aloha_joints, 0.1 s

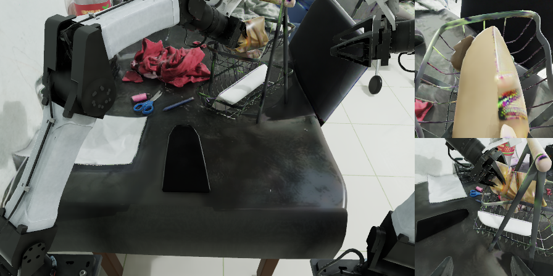R joints -19 101 95 -75 -71 -81, 374 -269 289, 35 88 -33, 93 -38 0, 55. L joints -33 135 135 -35 10 6, 526 -71 231, 57 -59 -57, -71 -70 1, 50. Camera -184 -3 560, 71 1 -70, 2 -100 1
[-0.580, 2.359, 2.359, -0.618, 0.182, 0.111, 0.53, -0.328, 1.759, 1.650, -1.315, -1.234, -1.412, 0.58]

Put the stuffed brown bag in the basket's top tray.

[-0.586, 2.373, 2.339, -0.597, 0.160, 0.103, 0.51, -0.328, 1.759, 1.650, -1.315, -1.234, -1.412, 0.59]
